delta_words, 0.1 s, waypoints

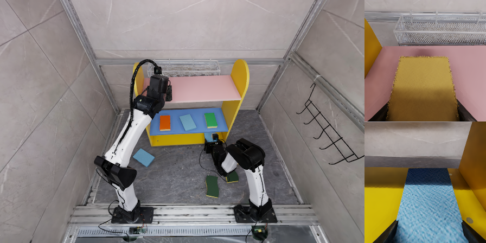R 197 853 553, -9 22 97, 100 -1 9, 69. L -105 464 595, -5 40 91, 100 1 5, 62. Camera 888, 0 77 64, 100 0 0

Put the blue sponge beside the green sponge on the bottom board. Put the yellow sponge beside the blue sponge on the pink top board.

R left 1 down 1 tipnear 1 ccw 1 close 2 L left 1 up 4 near 1 tipaway 1 open 1
